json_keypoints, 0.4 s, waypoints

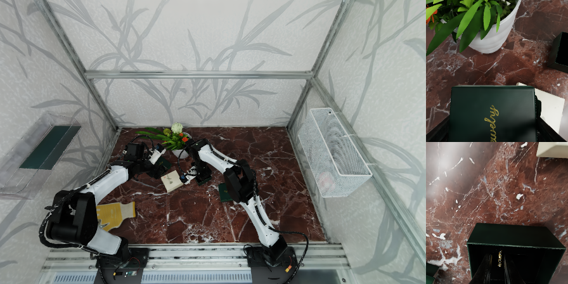R 361 -7 30, -3 2 -100, 83 56 -2, 17. L 385 202 110, 53 -35 -77, -61 -79 -5, 85. Camera -115 -59 905, 63 -1 -77, -1 -100 0
{"right": {"points": [365.0, -9.2, 150.1, 346.0, -17.3, 30.5, 376.4, 3.0, 29.9]}, "left": {"points": [320.9, 244.7, 202.4, 352.7, 160.8, 107.1, 416.4, 244.0, 112.8]}}

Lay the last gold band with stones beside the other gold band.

{"right": {"points": [366.2, -8.9, 145.2, 347.2, -17.3, 25.6, 378.0, 3.5, 25.0]}, "left": {"points": [320.9, 244.3, 202.8, 353.2, 161.7, 107.2, 415.5, 242.4, 113.1]}}
